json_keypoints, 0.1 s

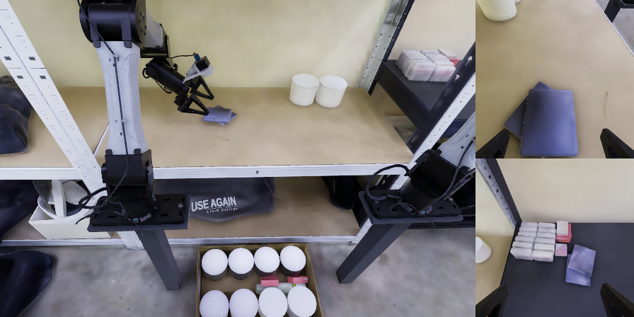R 274 -580 792, 84 0 -55, 1 -100 1, 95. L 352 175 533, -14 -81 -57, -99 13 6, 94. Camera -316 121 974, 70 -5 -72, -4 -100 2
{"right": {"points": [173.8, -580.6, 857.1, 274.0, -523.1, 791.3, 274.6, -637.7, 791.9]}, "left": {"points": [368.5, 272.3, 602.0, 295.4, 182.6, 536.8, 408.1, 168.2, 529.8]}}

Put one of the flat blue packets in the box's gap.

{"right": {"points": [173.8, -580.5, 857.2, 274.0, -522.9, 791.4, 274.7, -637.5, 792.1]}, "left": {"points": [368.4, 264.0, 582.8, 297.4, 174.2, 515.3, 410.6, 159.9, 512.0]}}
